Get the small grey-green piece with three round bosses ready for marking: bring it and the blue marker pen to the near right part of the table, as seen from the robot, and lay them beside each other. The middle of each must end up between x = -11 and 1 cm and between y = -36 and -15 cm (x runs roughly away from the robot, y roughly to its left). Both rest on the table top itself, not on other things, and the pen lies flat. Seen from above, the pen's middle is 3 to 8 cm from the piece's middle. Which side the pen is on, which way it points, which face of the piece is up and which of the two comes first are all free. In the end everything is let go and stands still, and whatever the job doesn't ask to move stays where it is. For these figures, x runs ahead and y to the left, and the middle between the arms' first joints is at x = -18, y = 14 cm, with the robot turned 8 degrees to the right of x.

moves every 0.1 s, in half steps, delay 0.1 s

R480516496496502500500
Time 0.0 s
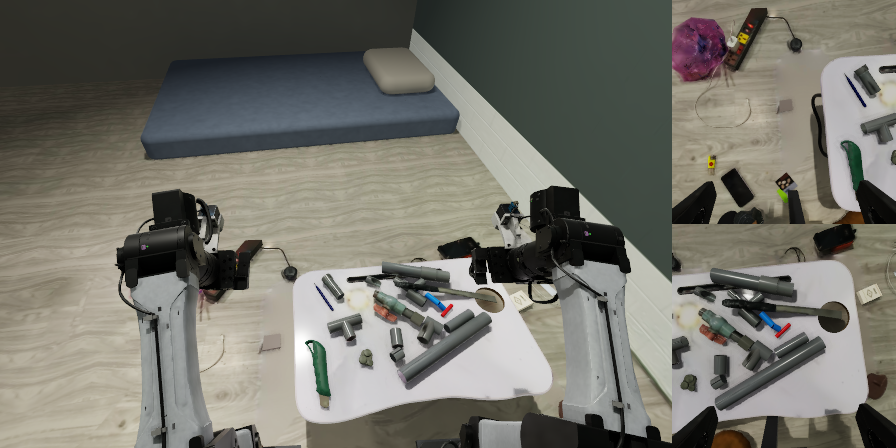C546 R584636352499589545600500503094 L447633346498588548600500503095

R459532491494504502500
R425560482488508501500
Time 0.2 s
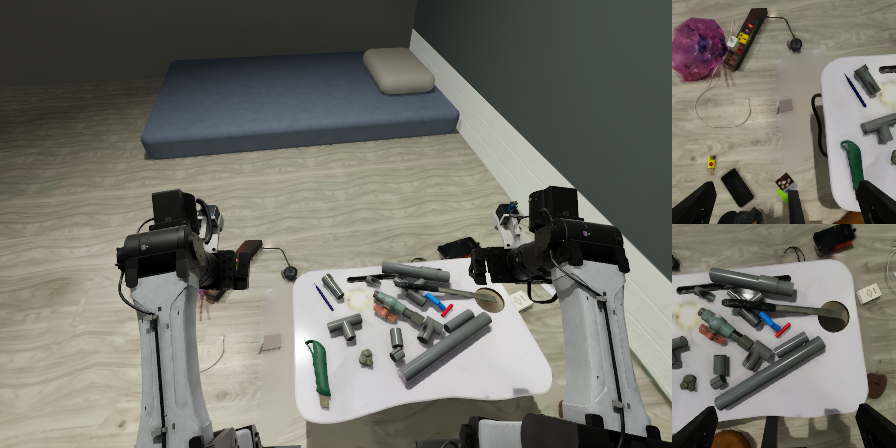C546 R583638352499590544600500504094 L447633346498588548600500503095

R406572474484514503500
R392580471482522503486
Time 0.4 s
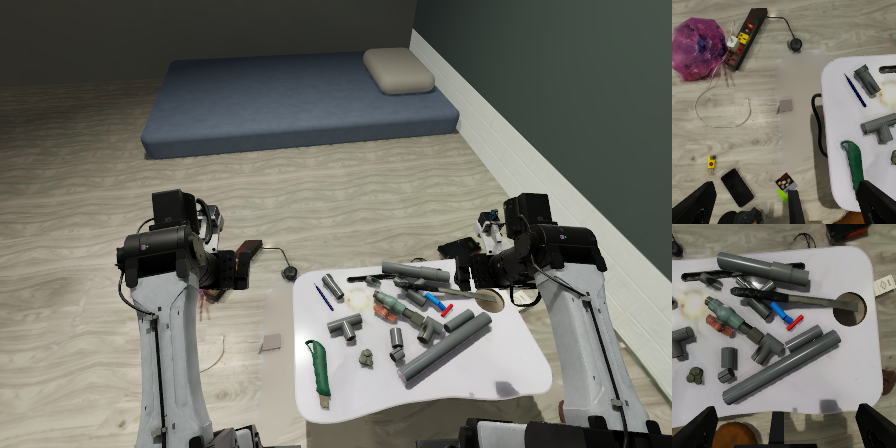C546 R575644351497592539600501506094 L447633346498588548600500503095

R392586475478530502486
R392596475474536502483
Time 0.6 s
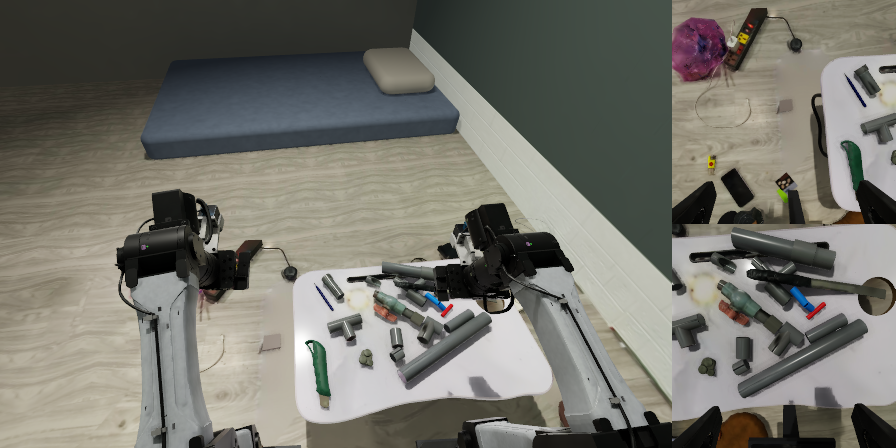C546 R564651348497594533600502506085 L447633346498588548600500503095

R391602479472540502490
R393610479470542500485
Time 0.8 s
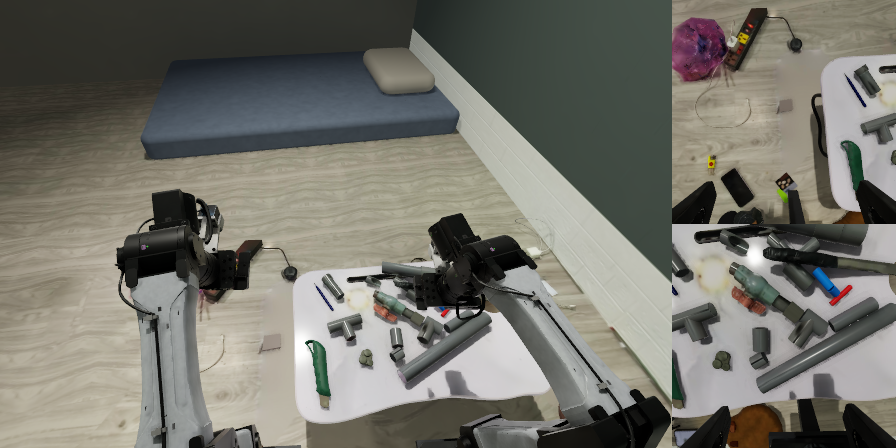C546 R554658345497597525600502502075 L447633346498588548600500503095

R391612477470542500490
R397614478474538502485
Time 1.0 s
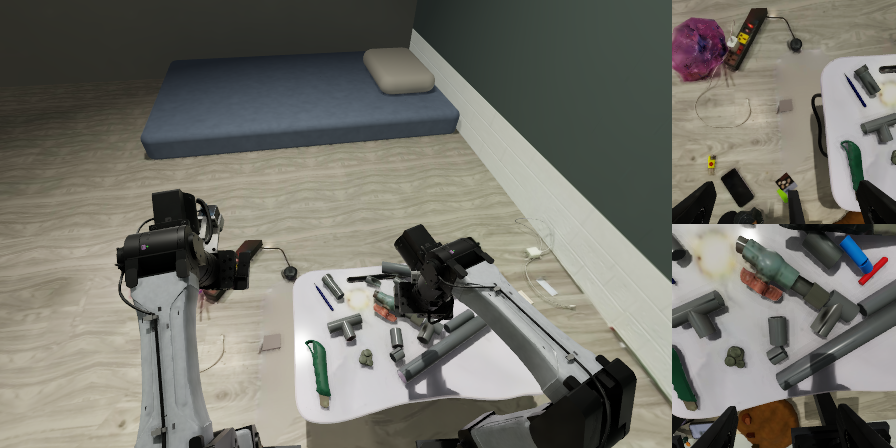C546 R545667343500599516600501495065 L447633346498588548600500503095

R399616478476536502490
R411608483479530506494
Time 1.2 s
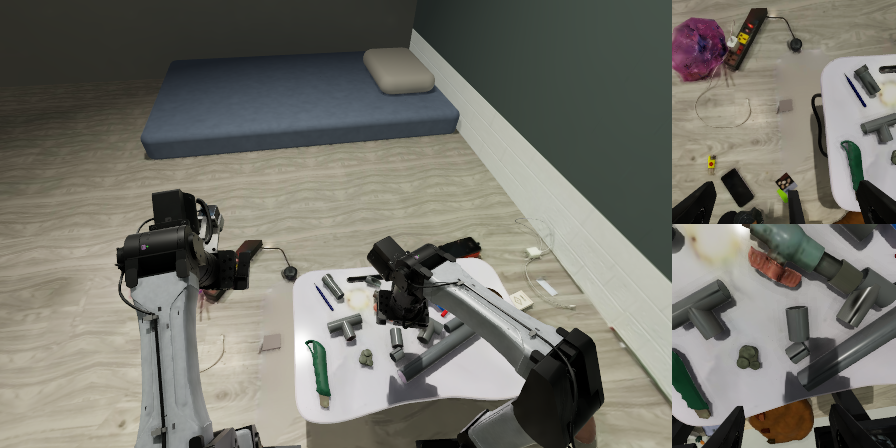C546 R536676341502600509599499488056 L447633346498588548600500503095

R419600489485524507500
R447582490490518505500
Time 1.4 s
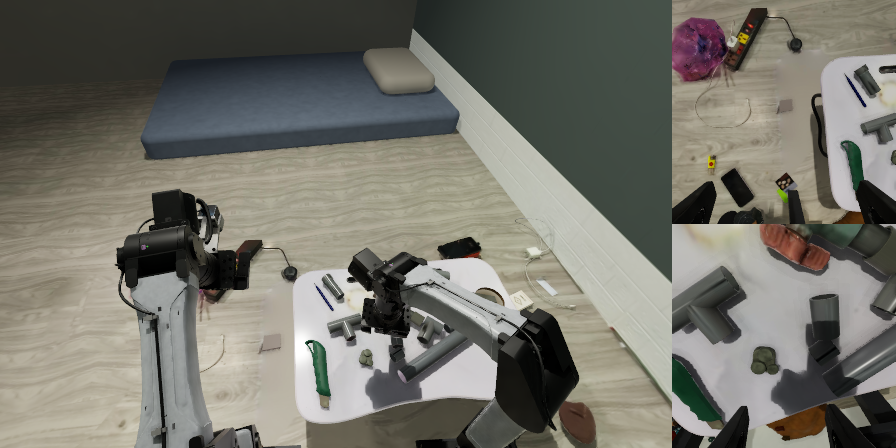C546 R529685340501600503598499483053 L447633346498588548600500503095

R467568485492512503500
R485542487494508502500
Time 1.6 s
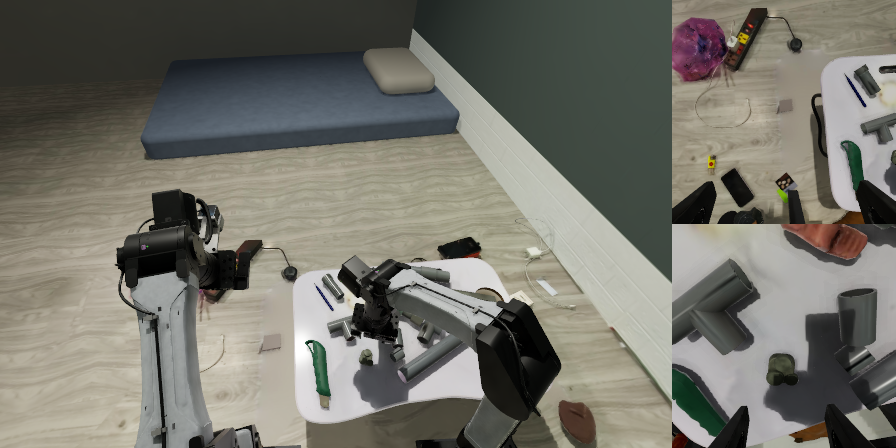C546 R525692340500600502598500479053 L447633346498588548600500503095

R493524487496506500500
R497512490
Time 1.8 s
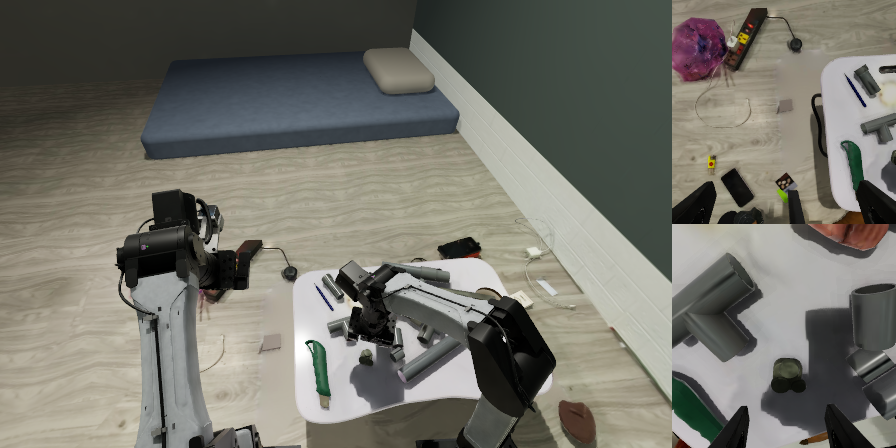C546 R524694340499600501597501477053 L447633346498588548600500503095

R501510486494502498500
R505510484494502496500
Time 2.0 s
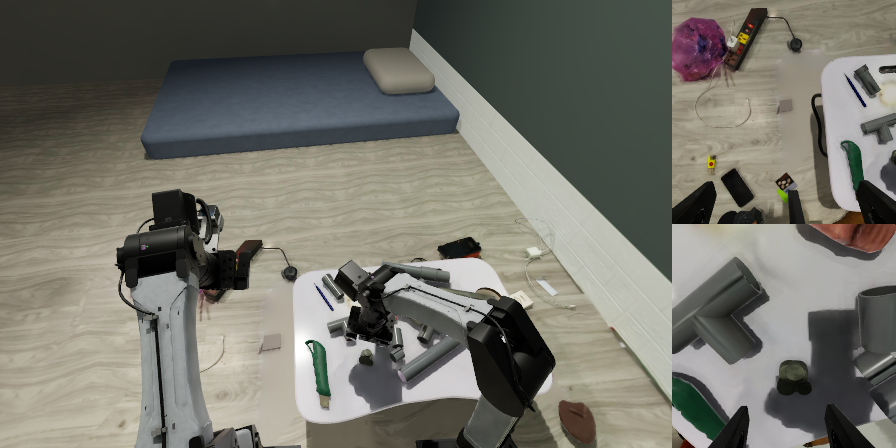C546 R523695341498600502597503476053 L447633346498588548600500503095

R507510483492500495500
R507510485494500496500
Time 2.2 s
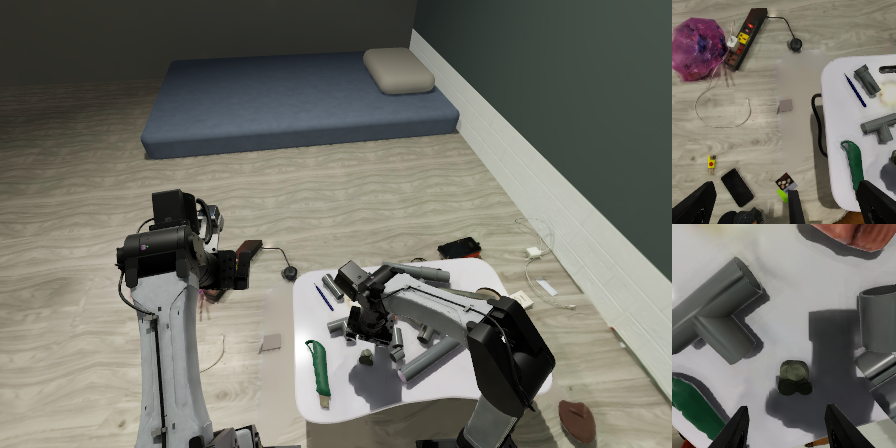C546 R523695340498600502597502476053 L447633346498588548600500503095

R507506489494500496500
R507504491
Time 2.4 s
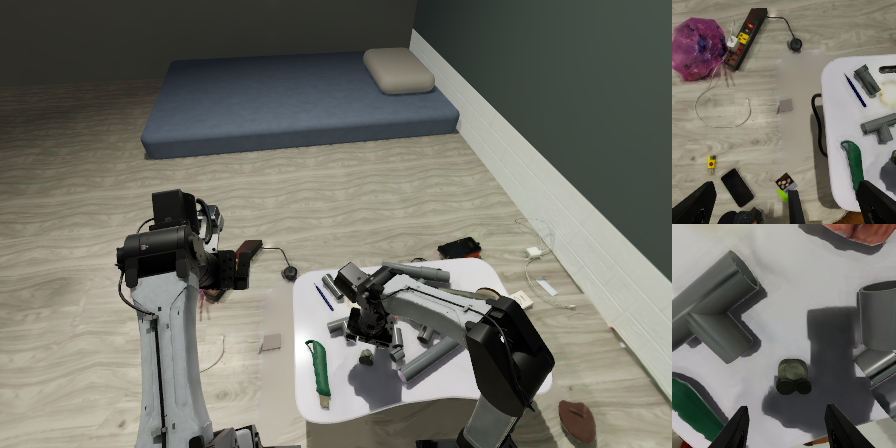C546 R523696339499600501597502476053 L447633346498588548600500503095

R504502494
hold
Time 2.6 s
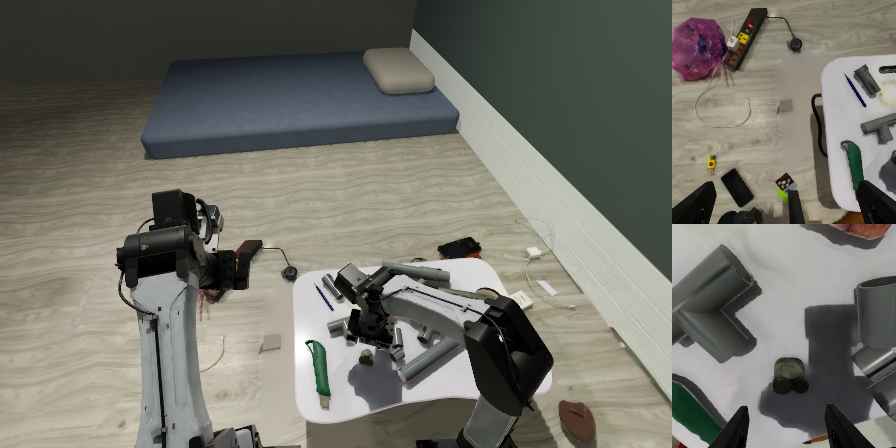C546 R523696339500600500597500476053 L447633346498588548600500503095

hold
hold
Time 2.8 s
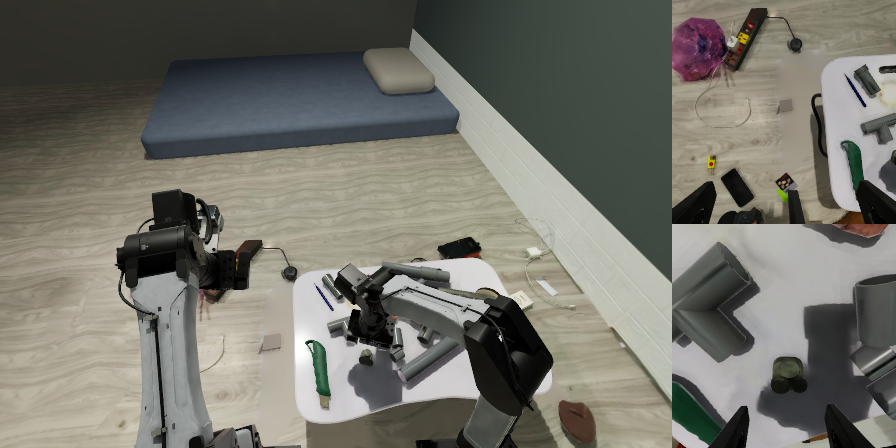C546 R524696339500600500597500476053 L447633346498588548600500503095

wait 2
R494514498502500502500
R491528493504502504500
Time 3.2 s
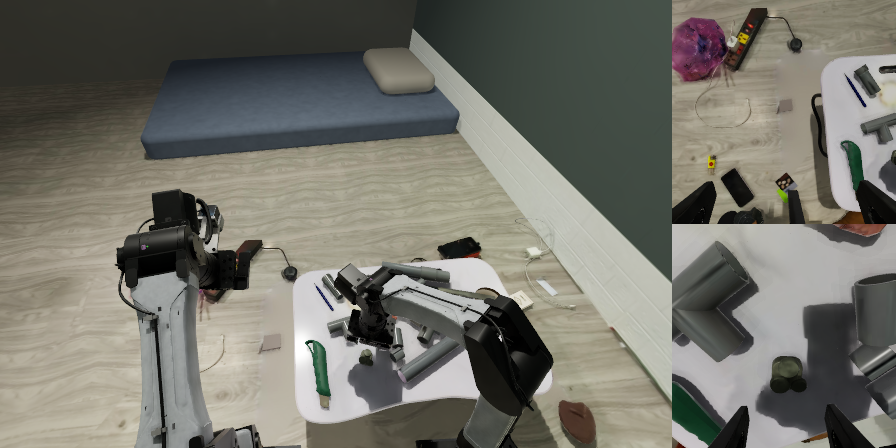C546 R524696338500600499597500476053 L447633346498588548600500503095

R491546493504502504500
R488554499506504504500
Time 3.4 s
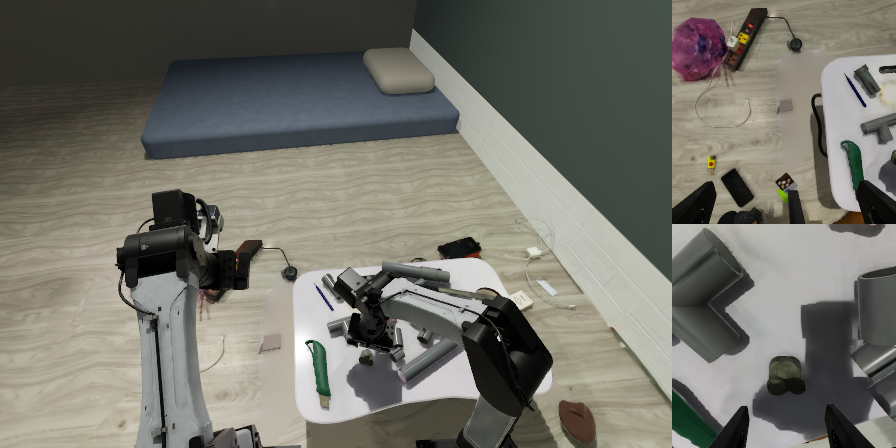C546 R524699337501600499597499476053 L447633346498588548600500503095

R489550507506504504500
R489546511506502504500
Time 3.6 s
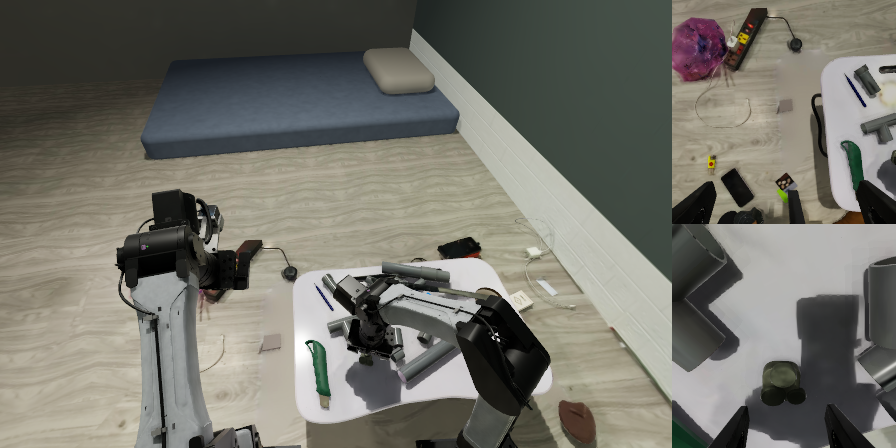C546 R524704335501600498597498475053 L447633346498588548600500503095

R491532511506502504500
R493524509504502504500
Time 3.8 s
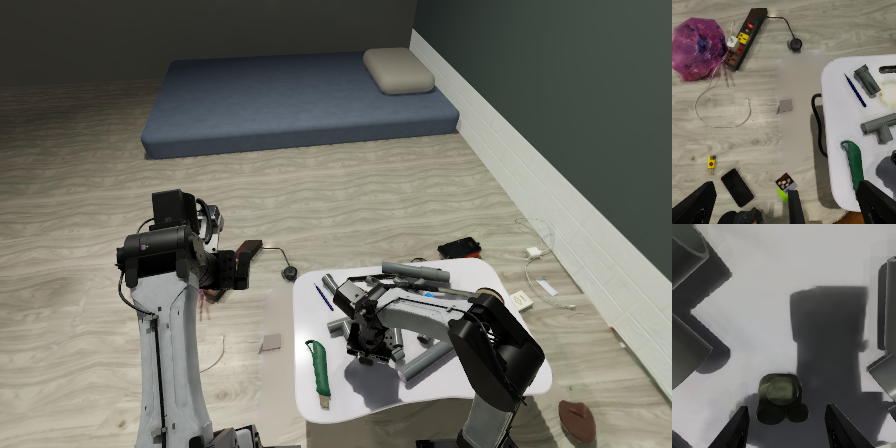C546 R524707335502600498597498475053 L447633346498588548600500503095

R493514509
R493508509
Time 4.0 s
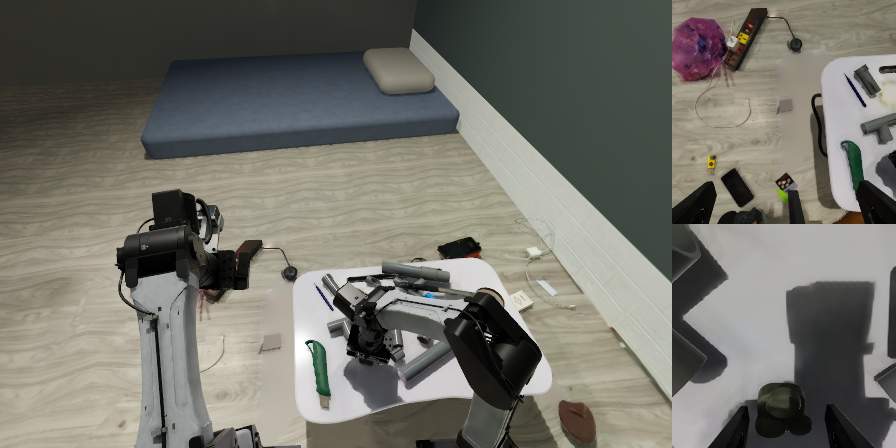C546 R524709335501600498597498475053 L447633346498588548600500503095

R495504508
R495502508
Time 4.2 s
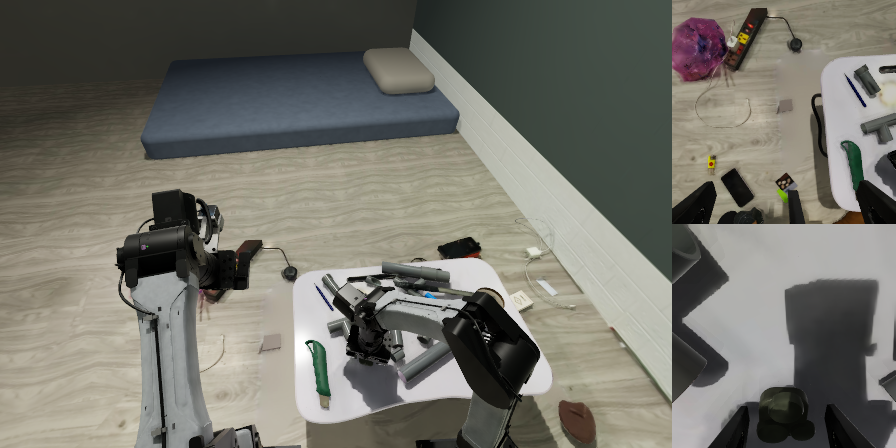C546 R524709335501600498597499475053 L447633346498588548600500503095

R498500506
R498500506
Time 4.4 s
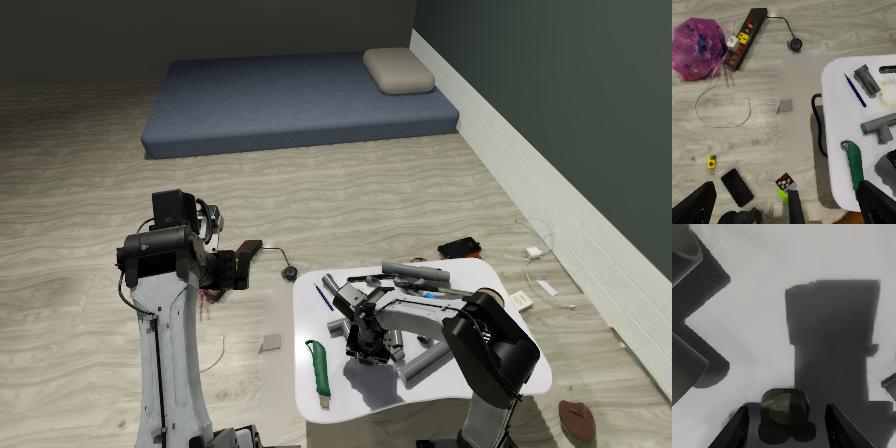C546 R524709335500600499597499475053 L447633346498588548600500503095

R500500504
hold
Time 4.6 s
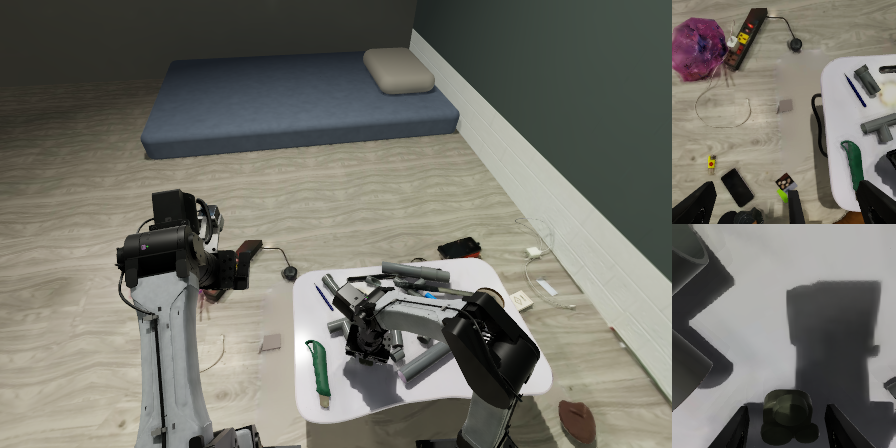C546 R523709336500600499597500475053 L447633346498588548600500503095

hold
hold
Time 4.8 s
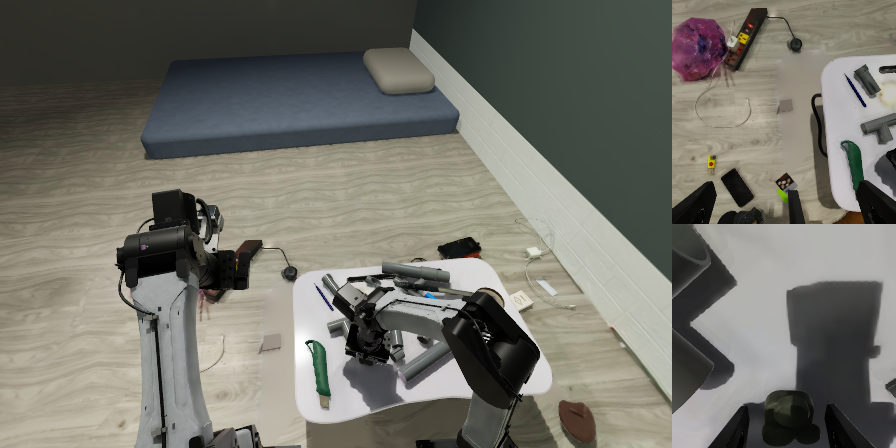C546 R523710336500600499597500475053 L447633346498588548600500503095

hold
R500500500500500500460
R500498500500500500460
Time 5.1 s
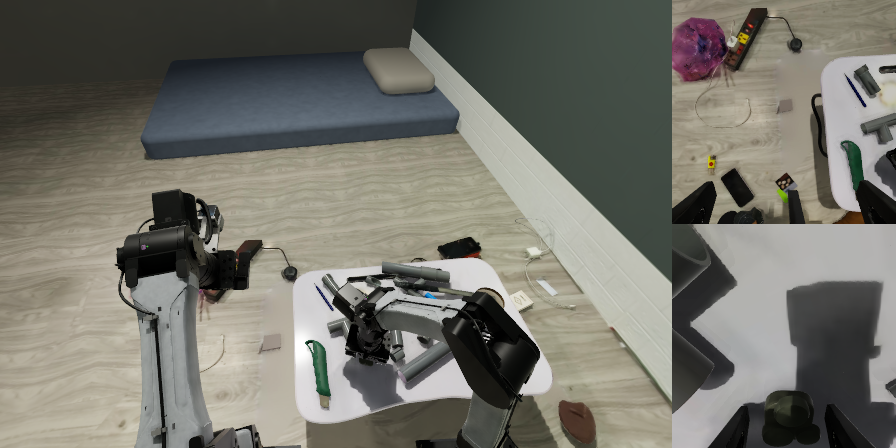C546 R523710336500600499597500475044 L447633346498588548600500503095

R500500500500500500465
R500500500500500500468
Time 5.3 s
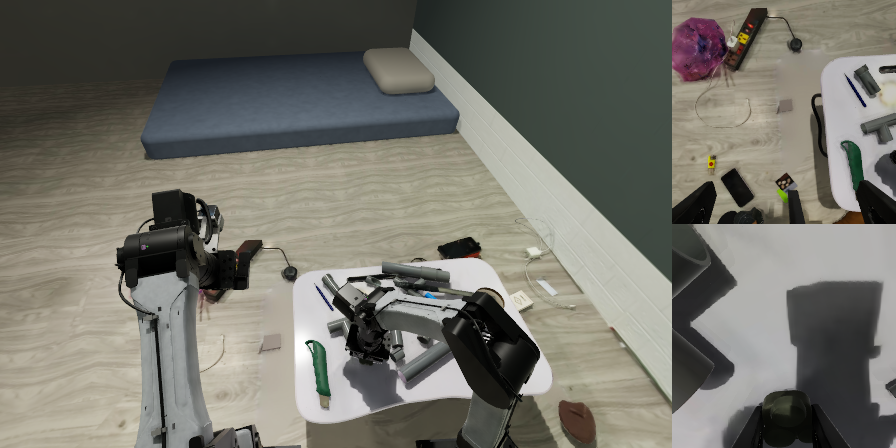C546 R523710336500600499597500475032 L447633346498588548600500503095

R500500500500500500469
R500498500500500500469
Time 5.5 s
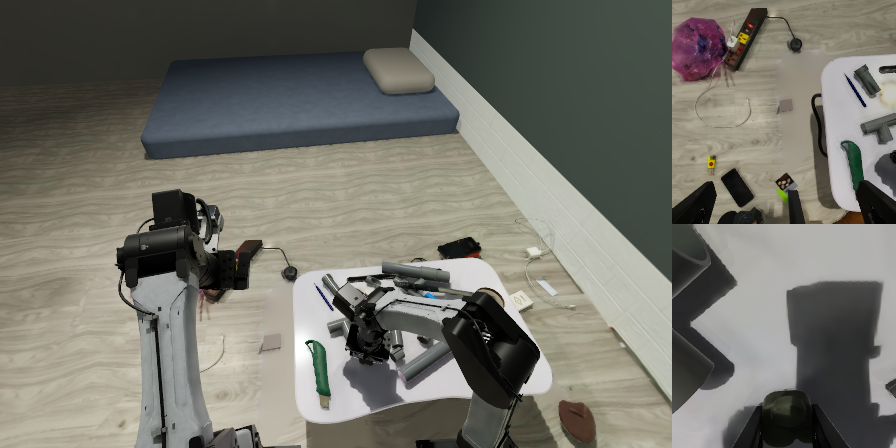C546 R523710336500600499597500475032 L447633346498588548600500503095

R500490500
R500482500
R502458498
R502434496500500498490
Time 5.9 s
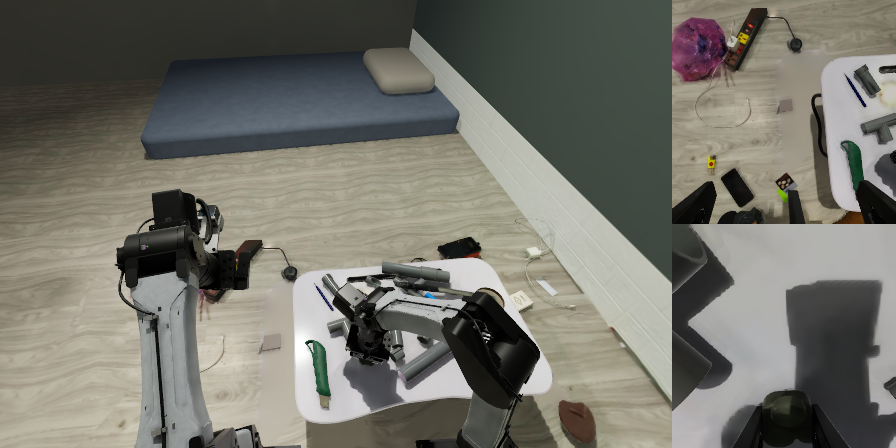C546 R524709335500600498597499475032 L447633346498588548600500503095

R498414502
R493404507506500504490
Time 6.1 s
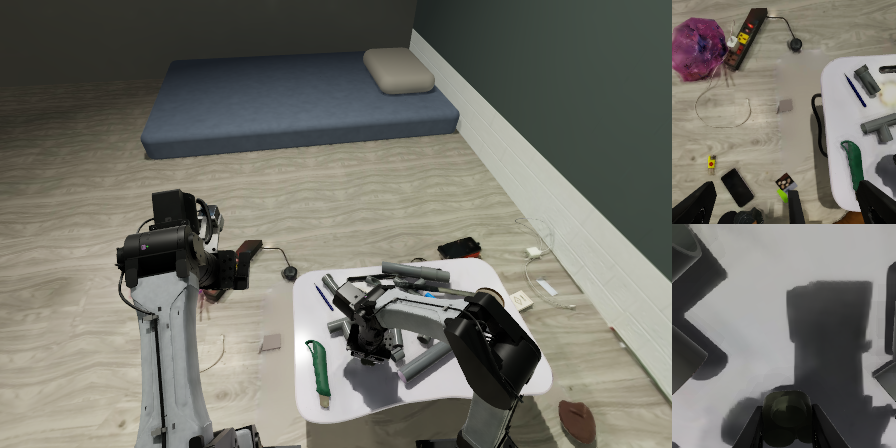C546 R524705335501600498597498474032 L447633346498588548600500503095

R498428506
R504456500
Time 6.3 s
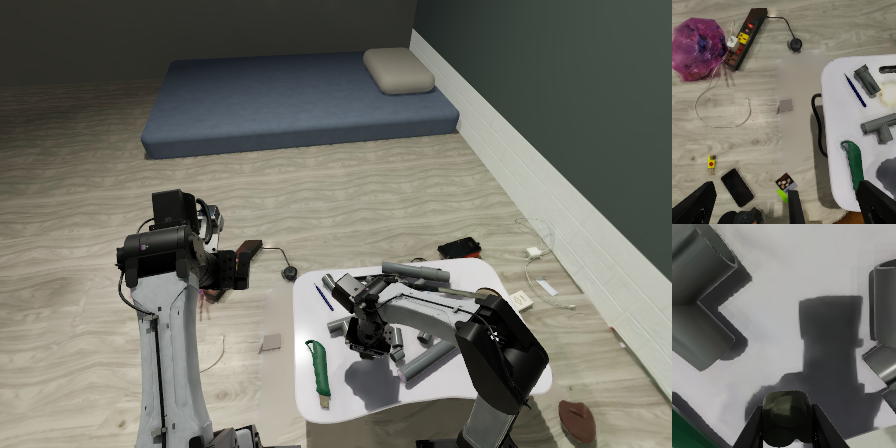C546 R523700336500600499597500474032 L447633346498588548600500503095

R504476496
R502480498
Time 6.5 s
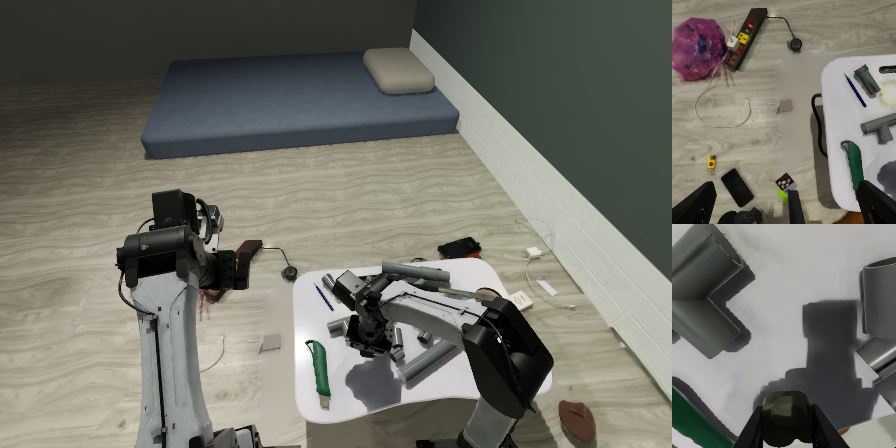C546 R523698336500600499597500474032 L447633346498588548600500503095

R500480502
R498480504
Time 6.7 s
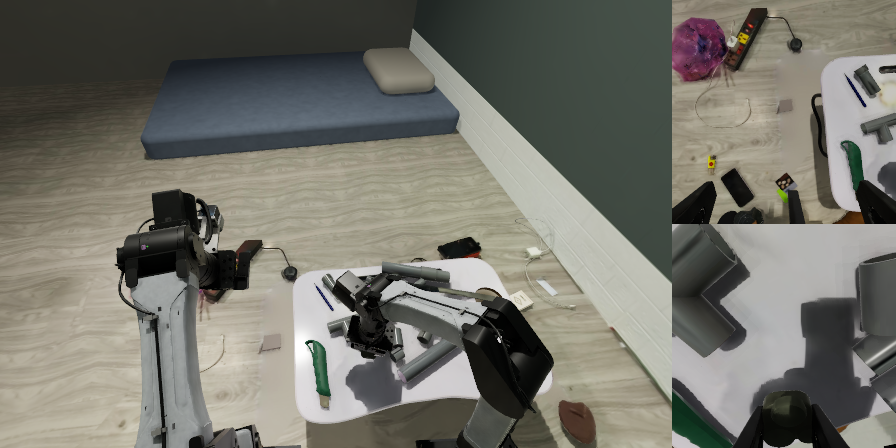C546 R524698335501600498597499474032 L447633346498588548600500503095

R496480506
R496484506
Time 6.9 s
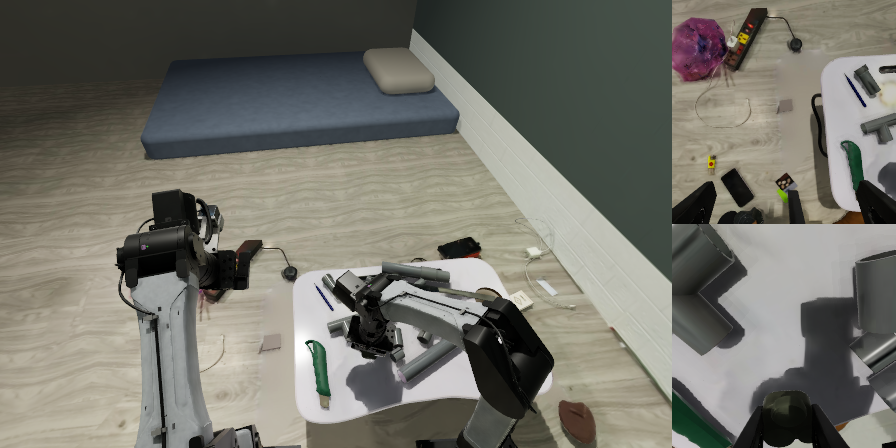C546 R524697335501600498597499474032 L447633346498588548600500503095

R498490506
hold
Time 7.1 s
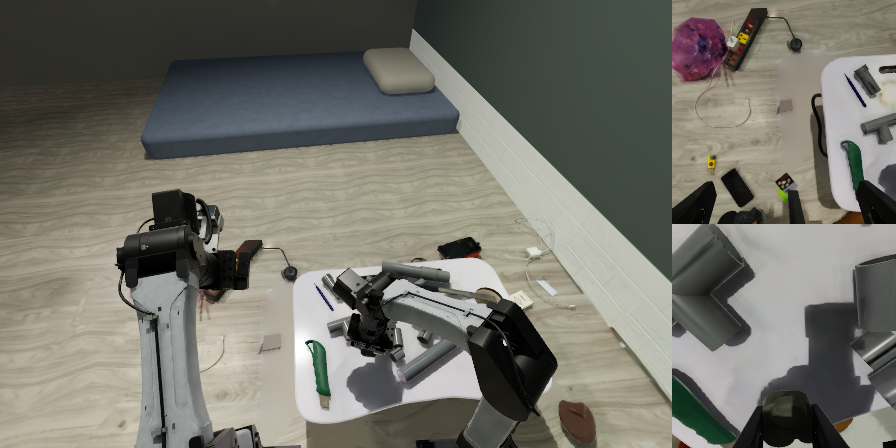C546 R523696336500600499597500474032 L447633346498588548600500503095

hold
hold
